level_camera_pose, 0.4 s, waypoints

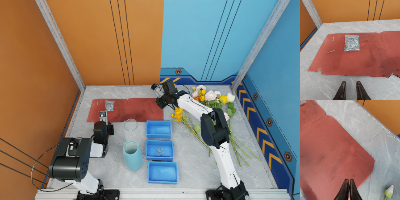R 46 807 653, -44 75 50, 68 -9 73, 4. L -267 823 505, -14 42 90, 99 9 12, 17. Camera 900, 0 77 63, 100 1 0
R512702413456575550568491573004 L433706376486542590599509512017

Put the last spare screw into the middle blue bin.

R514694378464587533570502571000 L433706376486542590599509512018
